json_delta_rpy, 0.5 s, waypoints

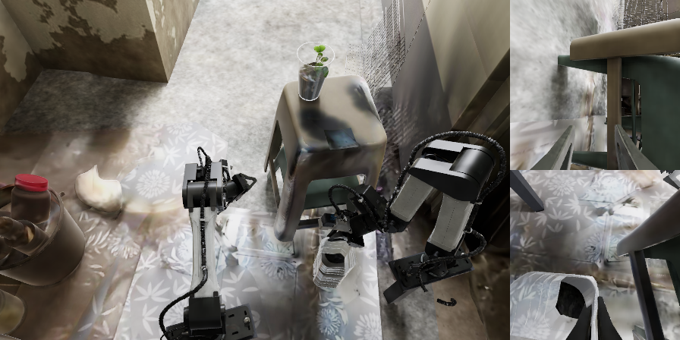R 171 -98 263, 15 60 -78, 97 -26 -2, 6. L 475 74 172, 34 -82 -46, -10 -52 85, 42. Camera -163 238 1264, 53 -15 -84, -27 -96 0

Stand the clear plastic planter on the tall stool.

{"right": {"position": {"x": 42.7, "y": 50.7, "z": 181.7}, "rotation": {"roll": 3.5, "pitch": -3.8, "yaw": -13.4}, "grip": 0.00}, "left": {"position": {"x": 0.3, "y": 0.1, "z": 0.0}, "rotation": {"roll": 0.1, "pitch": 0.0, "yaw": 0.1}}}
